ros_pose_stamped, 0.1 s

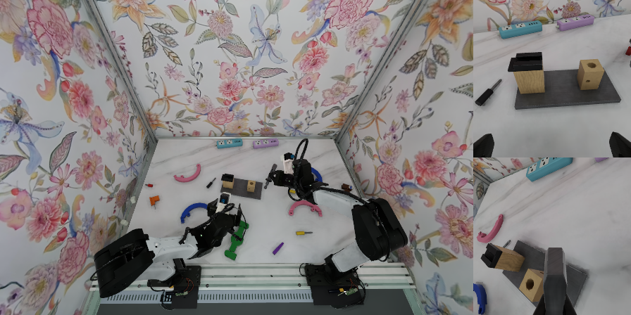R 390 -102 126, 62 57 -53, 25 -79 -56, 10. L 253 101 109, 91 -24 -34, -26 -97 -1, 94. Camera -128 70 892, 63 -1 -77, -1 -100 0
right_pose: {position: {x: 0.3902, y: -0.1020, z: 0.1259}, orientation: {x: -0.876, y: -0.012, z: -0.359, w: 0.323}}
right_gripper: {position: 0.0098}
left_pose: {position: {x: 0.2535, y: 0.1008, z: 0.1089}, orientation: {x: 0.812, y: -0.108, z: 0.569, w: 0.072}}
left_gripper: {position: 0.0938}

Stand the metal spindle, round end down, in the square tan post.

right_pose: {position: {x: 0.3892, y: -0.0732, z: 0.1612}, orientation: {x: -0.819, y: -0.143, z: -0.440, w: 0.339}}
right_gripper: {position: 0.0000}
left_pose: {position: {x: 0.2534, y: 0.1009, z: 0.1089}, orientation: {x: 0.812, y: -0.108, z: 0.569, w: 0.071}}
